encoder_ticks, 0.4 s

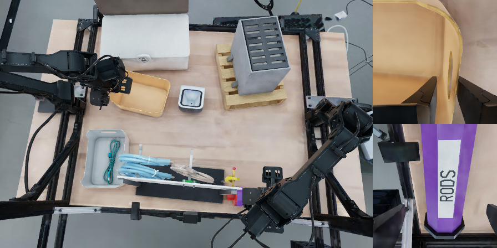R joints 51 118 99 -78 -11 51, -302 -250 98, -2 -22 -97, 100 -3 -1, 77. L joints 12 57 32 -51 -11 114, 69 287 71, 24 -20 -95, 19 97 -15, 19. Camera -307 12 942, 27 2 -96, 5 -100 0
2626,3390,3169,1162,1919,2630,77,2188,2693,2414,1467,1924,3345,19

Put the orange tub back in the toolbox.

2626,3390,3169,1162,1919,2630,78,2186,2695,2422,1461,1923,3344,0
